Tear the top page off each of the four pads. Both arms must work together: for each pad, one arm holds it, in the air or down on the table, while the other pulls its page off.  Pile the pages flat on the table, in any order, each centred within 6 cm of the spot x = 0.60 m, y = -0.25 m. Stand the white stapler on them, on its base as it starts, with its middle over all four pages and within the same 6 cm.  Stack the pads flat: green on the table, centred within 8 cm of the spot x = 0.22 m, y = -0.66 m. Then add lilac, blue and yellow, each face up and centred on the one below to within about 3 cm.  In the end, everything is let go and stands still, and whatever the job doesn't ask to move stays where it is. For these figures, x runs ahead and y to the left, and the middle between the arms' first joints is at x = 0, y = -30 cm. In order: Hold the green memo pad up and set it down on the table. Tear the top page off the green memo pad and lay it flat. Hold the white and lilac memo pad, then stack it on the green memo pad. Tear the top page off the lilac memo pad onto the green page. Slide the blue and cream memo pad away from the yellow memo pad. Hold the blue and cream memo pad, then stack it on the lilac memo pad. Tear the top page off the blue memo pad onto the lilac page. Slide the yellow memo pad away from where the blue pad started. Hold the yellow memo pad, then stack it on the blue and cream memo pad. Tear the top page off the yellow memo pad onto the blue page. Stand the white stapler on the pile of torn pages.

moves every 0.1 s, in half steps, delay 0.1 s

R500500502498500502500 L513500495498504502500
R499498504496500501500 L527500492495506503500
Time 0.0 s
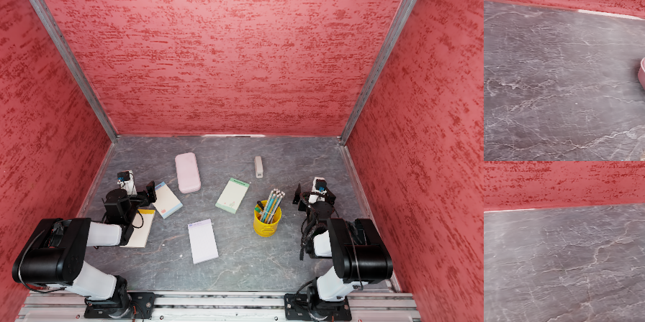C551 R571690376515515598599497485094 L406694381495532594599490509094

R498494510488502506500 L564500480487514505500
R496484516484502507500 L593496468482522508500
R494474525479504512500 L623496456473528510500
R492484525468506513500 L632504450466530515500
R490500524455506516500 L639510448461530518500
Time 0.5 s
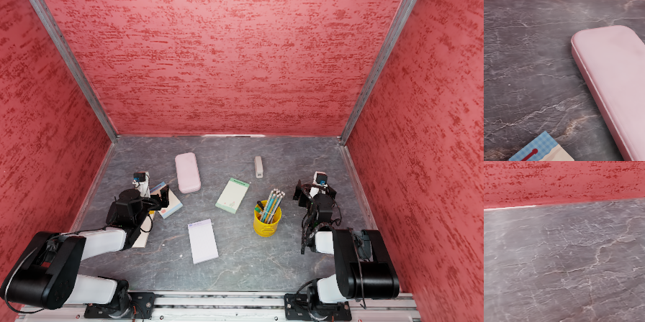C551 R570686379515521596599499485094 L425693376509540591600493493094

R494512519448508519500 L637512447459528517500
R494514517442510520500 L632514444459526519500
R491514514438510521500 L628514443459524519500
R483510512435510522500 L621520446461520518500
R477518511431510523500 L614530448463518518500
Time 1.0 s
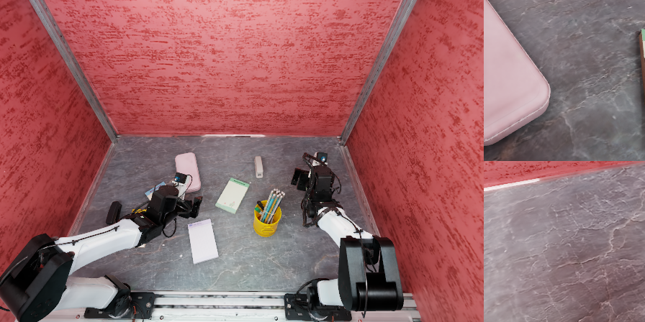C551 R568680388514546588598506481094 L459691366529558576594498466094

R460528503425508524500 L597540454470510516500
R446530496422508525500 L585542460478502514500
R421524488424508526500 L564540470486496507500
R402520480424510526500 L552532481493492505500
R378520468427512524500 L526514496498490502500
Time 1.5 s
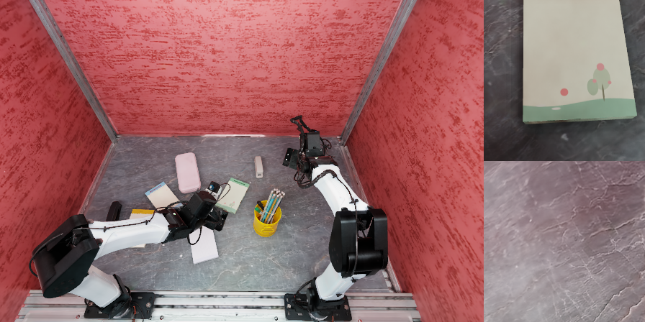C551 R558677397508575566596512474094 L481699356532572562589500455094

R363520461428512520500 L510498509502488500500
R358528449430512519500 L499490512502490498500
R361532446433514515500 L497490512502490498500
R375556439440514513500 L500490510502492498500
R383576436444514510500 L500492510502494500500
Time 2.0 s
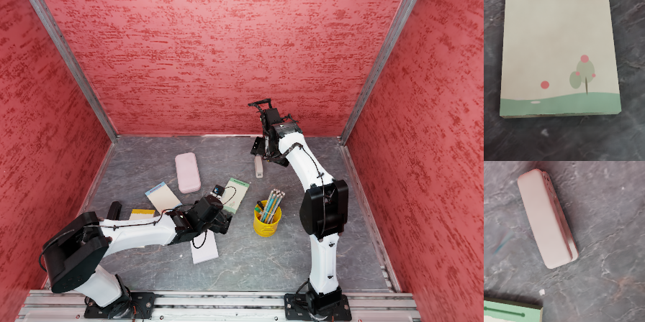C551 R523678399495593536593517469094 L484701355530572562590499457094

R404590435454514506500 L500492510
R418588446465512502500 L500492510
R439572460477510501500 L500492508
R453554473488508499500 L500492508
R475534484492508500500 L501494506
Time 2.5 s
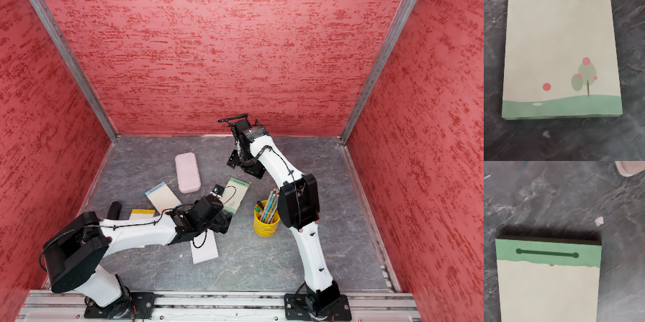C551 R506692392494598518592513463094 L484701356530572562590500457094

R492526490494506499500 L499496506
R502520492495504497500 L499496506
R504520491493502496500 L499498506
R506516491493502496500 L499498504
R506514491493502496500 L499498504
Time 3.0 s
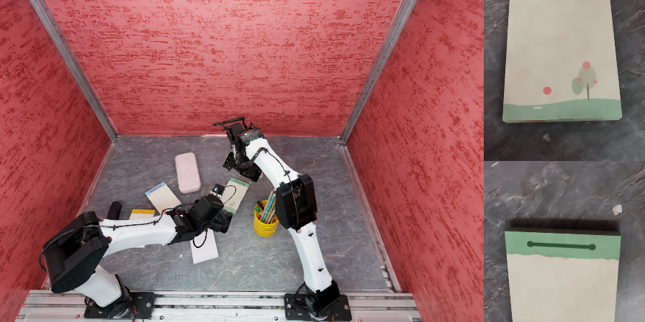C551 R503694391493598518591514461094 L484700356530572563590500457094

R506514491493502496500 L499498504
R506514491493502496500 L499498504
R506514491493502496500 L499498504
R504514491493502496500 L499498504
R506514491493502496500
R506512493495502497500
R504508493
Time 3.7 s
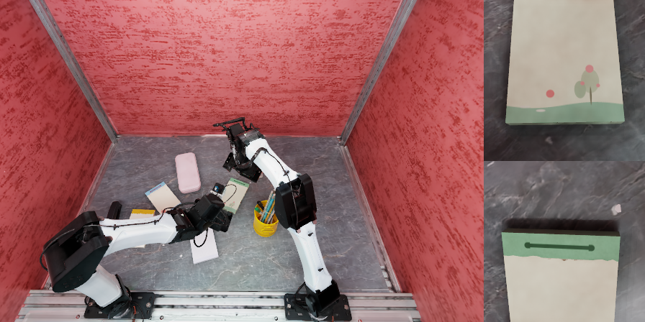C551 R503694391493598517591513461094 L484700357529572563591500459094

R504506493
R506506491
R506506493
R506506491
R506506491
R506506491
R506506491
R506506491
R506506493
R506506493
R503506495
R503506495
R502512500499500496500 L503504505500500498476
R503518507501500494500 L504506509500500498476
R501534523507500489500 L511516523500500498487
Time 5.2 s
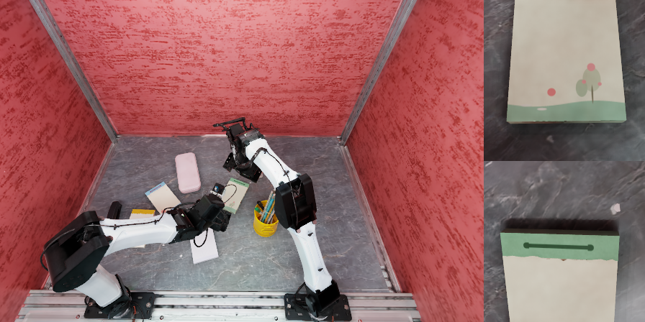C551 R503695391493598517591513460094 L484701357528572563591500459071

R499552539510500482500 L518520537
R496566554517500477500 L525526553
R491570566522500476500 L529530560
R493552556520500482500 L531528554
R496536544517502488500 L528526547503504497500
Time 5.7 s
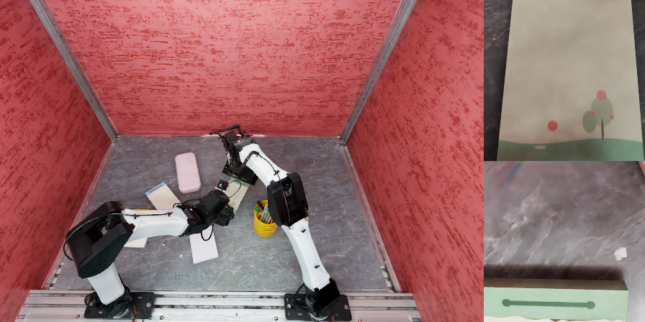C551 R503710396505598520592503461094 L487708366526573563592501462070

R499518531512502491500 L521520534503506497500
R501512523508502494500 L517518524503506497500
R498506516507500495500 L512516517501506496500
R499502512505500495500 L511514515501504496500
R498498510505500497500 L508506510
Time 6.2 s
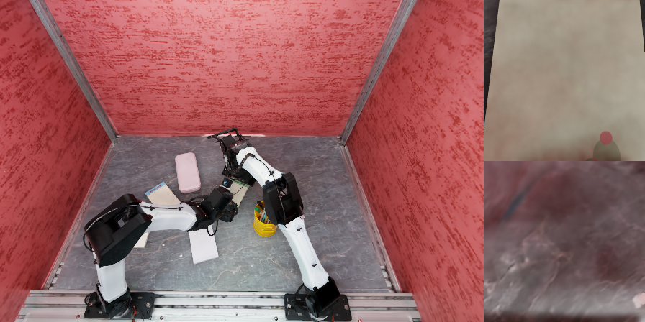C551 R503713399508597522592501460094 L490712370526573563592500461070

R498498510505500497500 L506502508
R498498510 L505498505
R498496508 L503498505
R498496508 L503500503
R498496508 L503500503
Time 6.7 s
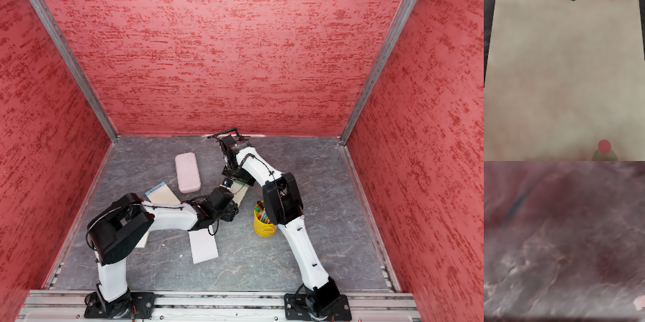C551 R503713399508597522592501460094 L490713371527572564592500461070

R498496508 L503500505
R498496508 L503500505
R498496508 L503500503
R498498508 L502502502
R499500504 L502502502
hold
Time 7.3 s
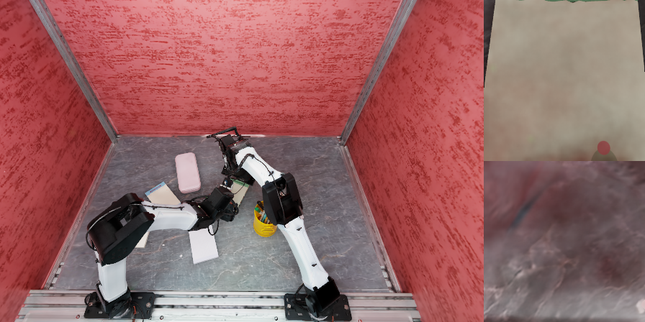C551 R503713400509597524592501460094 L490712371527572564592500461070

hold
hold
hold
hold
hold
hold
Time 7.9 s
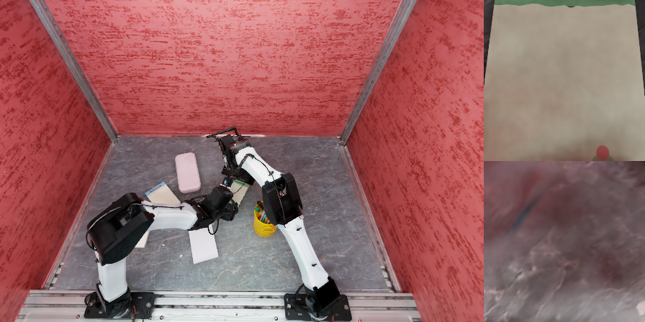C551 R503713400510597524592501460094 L491712371529572564592499460070

L498504498
L498504498
hold
L498504500
L496502499
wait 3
R502504500
R500504498
R502510498
R503516497497500497500
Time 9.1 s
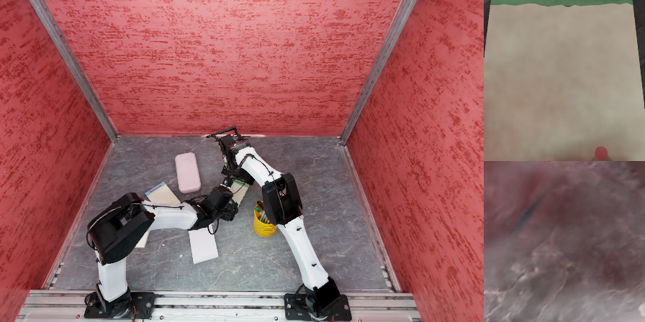C551 R503713400509596525592501460094 L491712371529572563591499459070

R504522493495500497500
R506526493493500496500
R504520493495500497500
R503514495
R502504498
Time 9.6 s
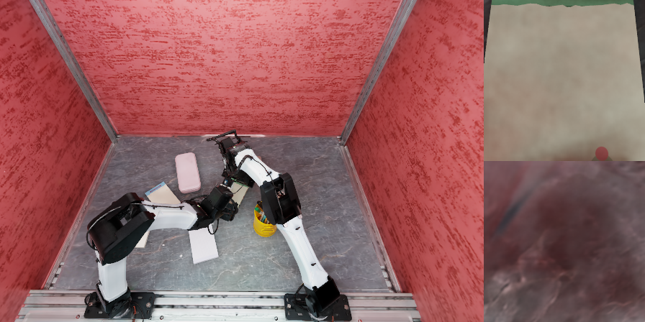C551 R503718400511597522592499460094 L491712371529572563591499460070

hold
R503502497
R503502497
R503502497
R503502497
R503502497
R503502497
R503502497
R503502497
R503502497
R503502497
R503502497
R503502497
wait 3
R500498498498500500460 L500500500
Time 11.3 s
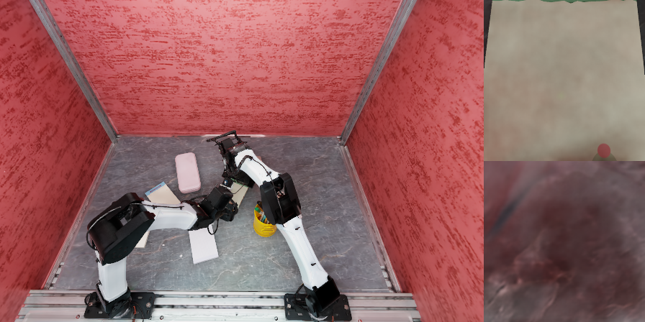C551 R503718399511597522592498460094 L490713371529572563591499460070

R500498498500500500460 L500502500
R500498500500500500460 L500506500
R500498500500500500460 L502508502
R500498498500500500460 L502512502
L503516505
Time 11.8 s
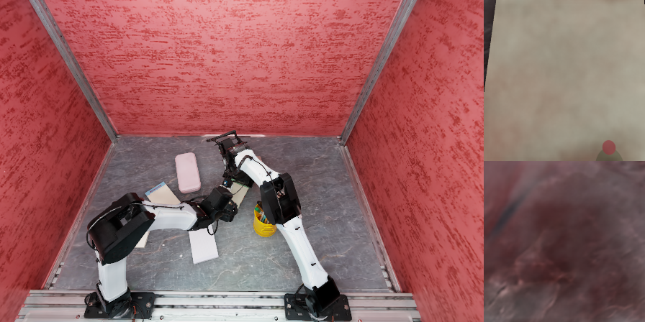C551 R503718400511597522592499460087 L490713371528573563591499460070

L503520505
L503522505
L503522505
L502522502
L502518502
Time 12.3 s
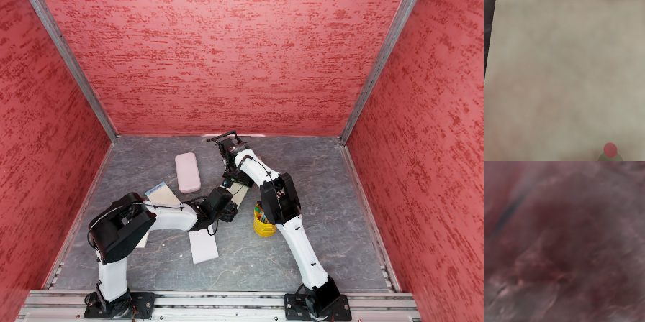C551 R503718400511597522592499460087 L490714371529572563591499460070

L502516502
L502516502
L502516502
L502516502
L502516502
L502516502
L502514500
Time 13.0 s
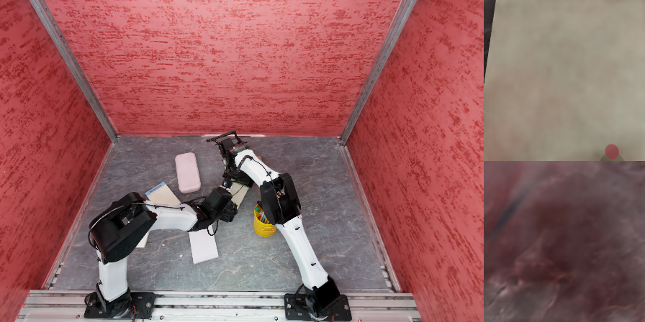C551 R503718400511597522592499460087 L490715371529571564592499460070

L500512498
L500512498
L499512496
L499512496
L499512496
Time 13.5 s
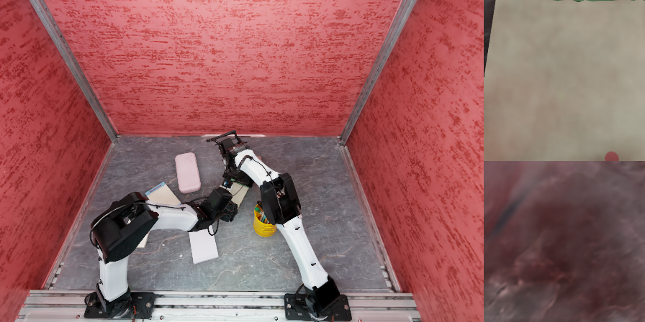C551 R503718400511597522592499460087 L490715372529571564592499460070

L499512496
L499512496
L499512496
L499512496
L499512494
L497512493
L497512493
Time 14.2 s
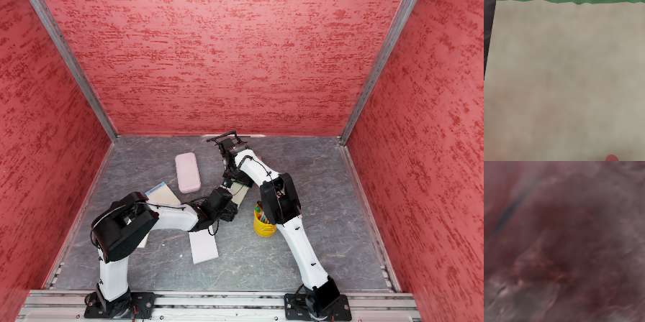C551 R503718400511597522592499460087 L491715372529570565592499460070

L497512493
L497512493
L497512493
L499492496497504503500
L501472496497508503500
L501474496497506503523
L498476498497506503523
L501482496498504502513
L505486495
L505488495
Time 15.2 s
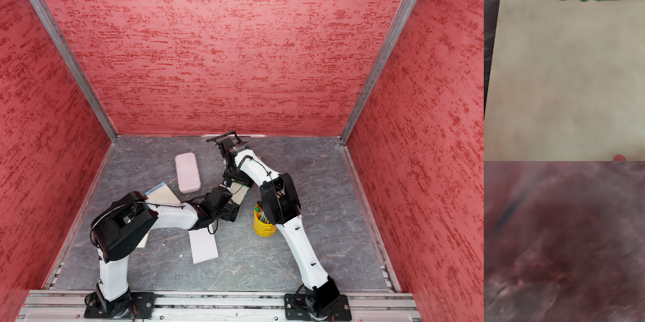C551 R503718400511597522592499460087 L490715372528572564592500460092

L505492495
L505492495
L505492495
L505492495
L505492495
L505492495
L505492495
L505492495
L505492495
L503492495
L503492497
L501492496
L501492496
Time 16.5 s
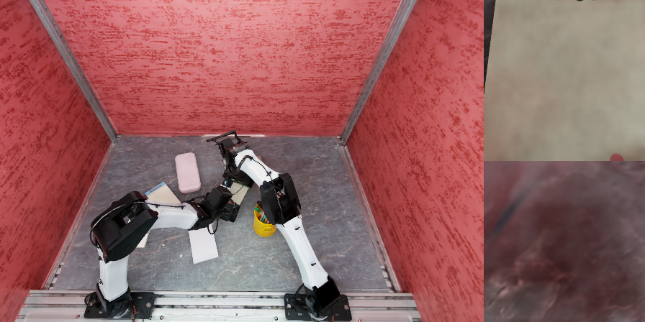C551 R503718400511597522592499460087 L490715372529572563591500459092

L500492498
L500492498
L500492498
L500492498
L500492500
L500492500
L500492500
L503484507505498495500
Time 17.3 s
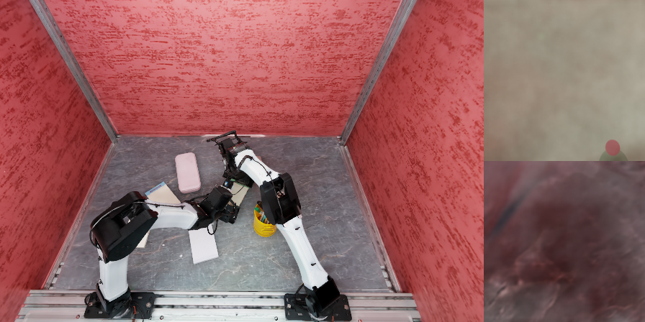C551 R503718400511597522592499460087 L489717370528575559590500456092

L507478514510496492500
L507476516510496492500
L509474516512496492500
L506474518512494492500
L508474518512494491500
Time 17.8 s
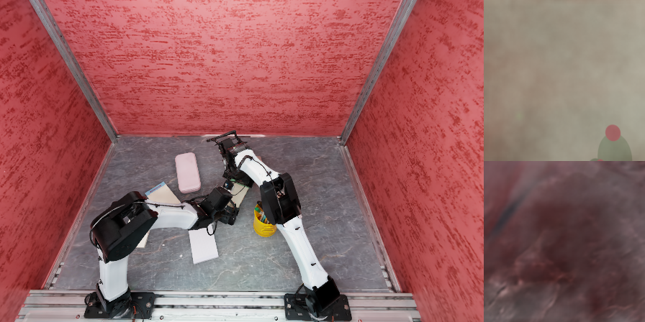C551 R503718400511597522592499460087 L489717370528576558590501455092

L507480516512494491500
L509486514510494490500
L509484514512494491500
L509482516512494491500
L509482516512494491500
L509482516512494491500
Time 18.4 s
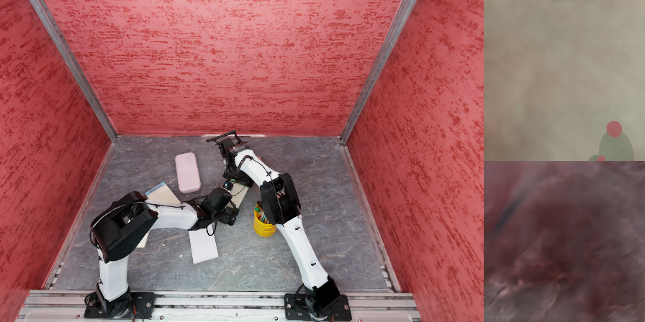C551 R503718400511597522592499460087 L489718369528576558590501455092

L511480517512494491500
L511480517512494491500
L510480519512494491500
L508480518512494491500
L508480518512494491500
L508480518512494491500
L508480518512494491500
L508480518512494491500
L508482518510494492500
L507484516510494494500
L506488512507494495500
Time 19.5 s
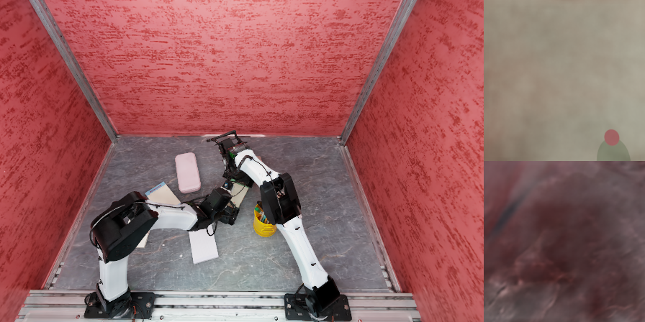C551 R503718400511597522592499460088 L490717370530574560590500456092

L504490509505496495500
L503492507503496497500
L503492507503496497500
L501494506
L503494507503496497500
L503494507503496497500
L501494506
L501494506
L501494506
L501494506
L503494507
L505494507
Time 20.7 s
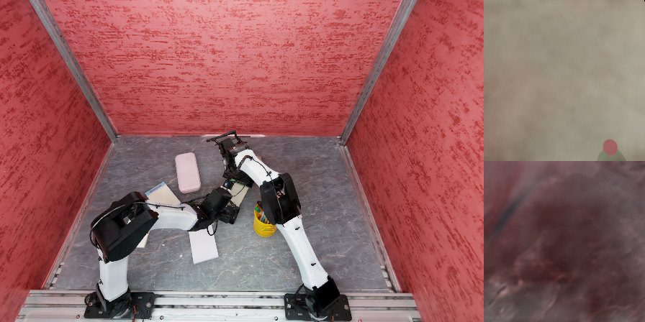C551 R503718400511597522592499460088 L490716371530573562590500456092

L503494507
L505494505
L505494505
L505494505
L505494505
L505494505
L505496505
L505494505
L505494505
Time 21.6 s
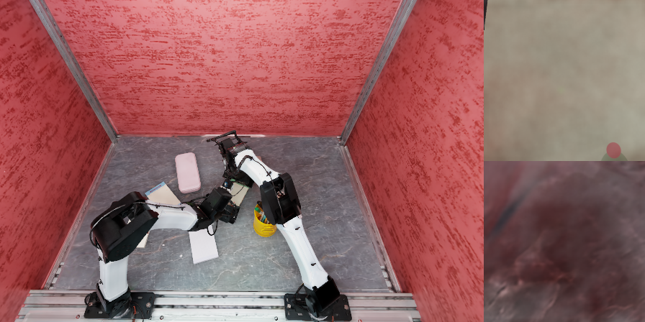C551 R503718400511597522592499460088 L490716371529572562591500458092

L505496505
L505496505
L505496505
L505496505
L505494505
L505496503
L503498503
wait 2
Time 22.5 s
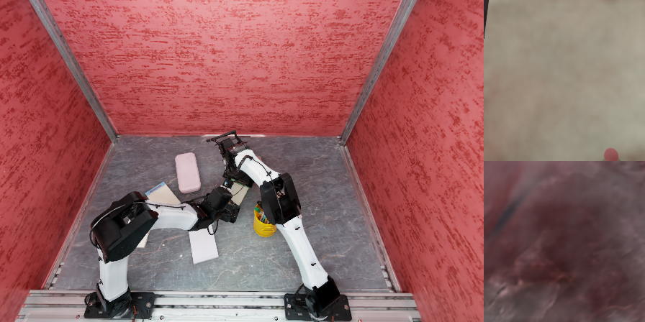C551 R503718400511597522592499460088 L490715372530572563591500458092

L502500500500500500489
L502500500500500500489
L502500500500500500493
hold
hold
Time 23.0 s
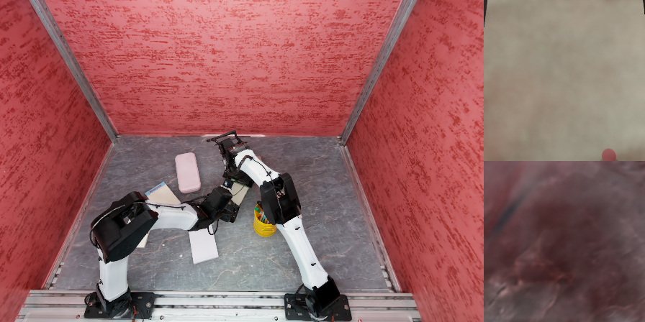C551 R503718400511597522592499460088 L491715372530572563591500458086

hold
L500498502500500500506
L500496502
L500488502
L500482502
L500474500
L498464498
L495458493
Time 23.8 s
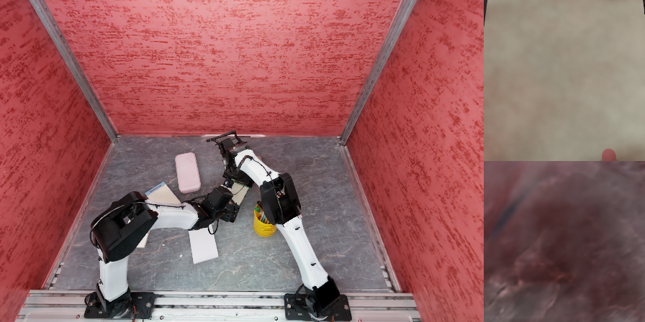C551 R503718400511597522592499460088 L491715372529573562591500458086

L491452486
L488454479
L487468475
L485488476
L485502478
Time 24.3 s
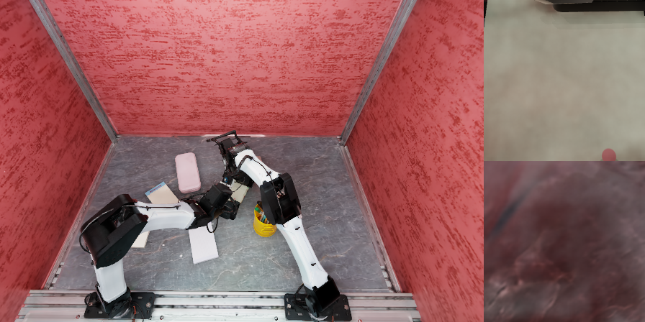C551 R503718400511597522592499460088 L491707371530570564591499458086

L484506480
L486504482
L486504482
L487502485
L487502485
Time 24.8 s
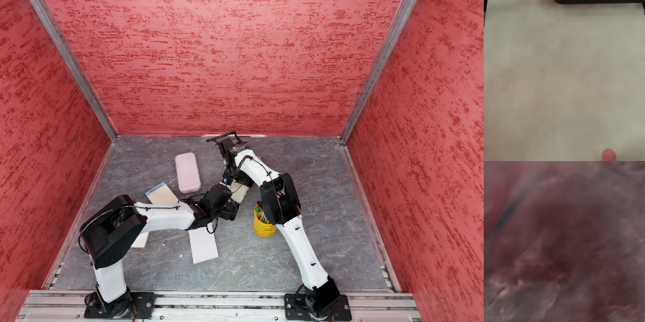C551 R503718400511597522592499460088 L491708370530571564591499458086

L487502485
L487502485
L487502485
L489500487
L494498490
L497498495
hold
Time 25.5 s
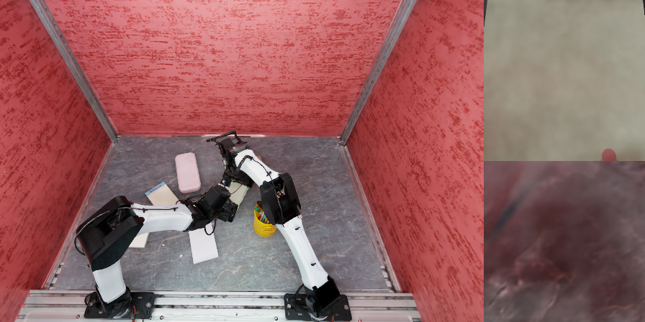C551 R503718400511597522592499460088 L489708369530572563591500458086

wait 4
L498500491
L495500487
L488496471498500502500
L483490459
L469482448496498501500
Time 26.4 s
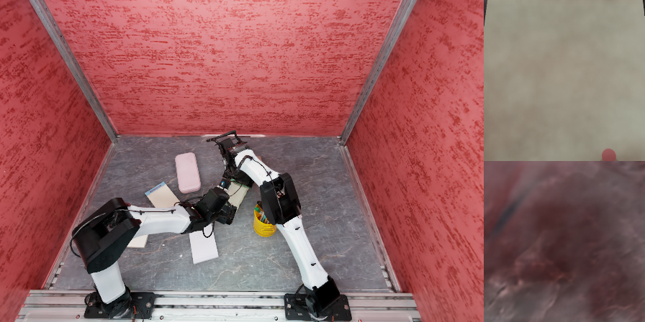C551 R503718400511597522592499460088 L487707364530573562590500457086

L457478445495498503500
L433470470
L415468497
R502490498 L403468519
R503482497 L398470532
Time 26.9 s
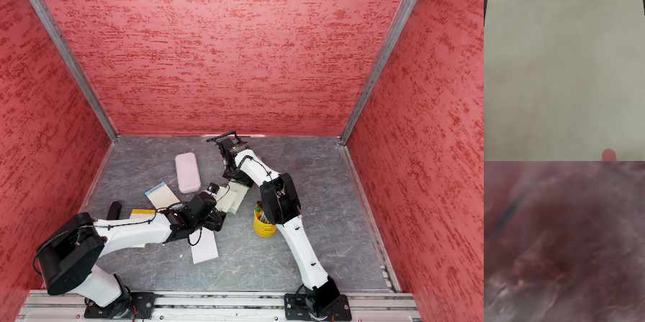C551 R503718400511597522592499460088 L474699359529573562591498459086

R505456495 L413478529497502505500
R508430492 L428486527497502505500
R511396488 L443496524495500505500
R510364492 L450502523495496503500
R511334488515498507490 L459502528497490503500
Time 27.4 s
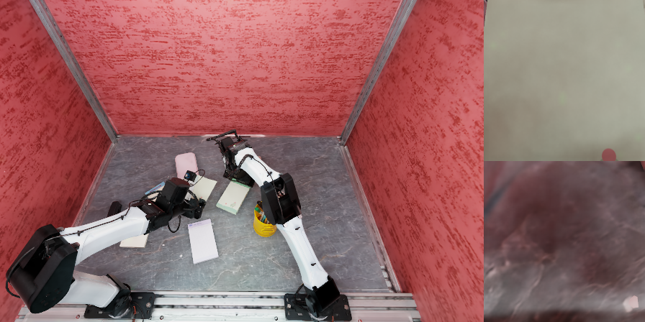C551 R504713398512597519592496460088 L459695365525573564594499465086

R516322477520498511490 L466498533500486502500
R519310463527496514490 L480498553502482500500
R514296466537494519490 L491498574504476499500
R518298465541492520490 L523500606504472499500
R522304468543490520490 L549500626506472499500
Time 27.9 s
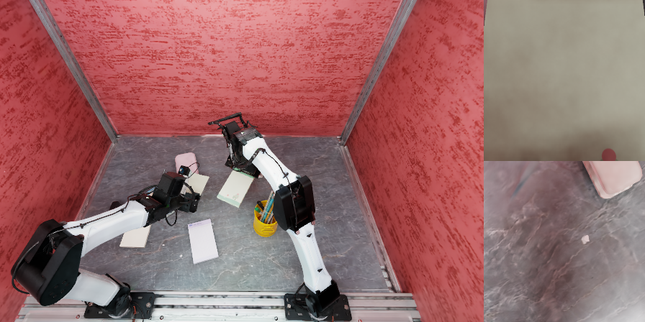C551 R508682391506595532592507461088 L454696374516575564597500475086

R550332460535486516490 L573498640507472497500
R577356452526482510490 L581502638507474497500
R605392444516478504490 L585508632504474499500
R625418445506476499490 L582516627502474500500
R635450440495472495490 L568532614499474504500
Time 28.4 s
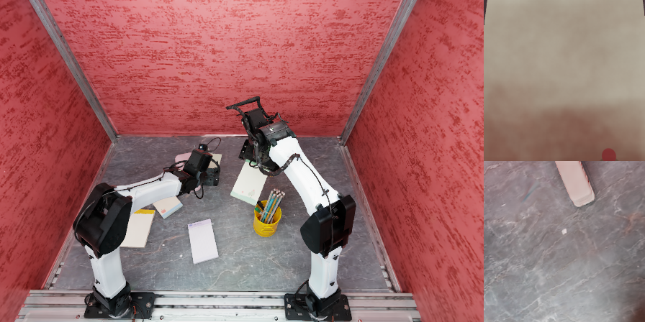C551 R525659380500591542594514468088 L472695402509571570599498489086

R632468436490468491490 L557548599497476505500
R627488430486466491490 L528574566494482507500
R624498426486464489490 L509592543494486507500
R617516428488462491490 L493600523494490507500
R610530433492462492490 L495594521497492503500
